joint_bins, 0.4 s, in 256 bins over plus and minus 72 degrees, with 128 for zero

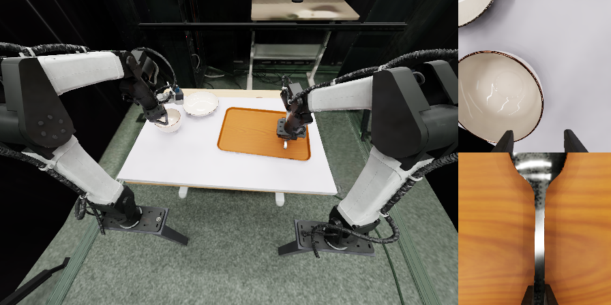R joints 19 106 64 -34 6 23, 360 -206 21, 27 -2 -96, -9 -100 -1, 8. L joints -2 97 76 -57 6 58, 350 283 110, 19 -10 -98, -86 -49 -12, 41. Camera -97 -29 559, 56 8 -82, 9 -100 -3

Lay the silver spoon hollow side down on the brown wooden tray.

128 128 128 127 128 128 71 127 129 127 132 128 127 114
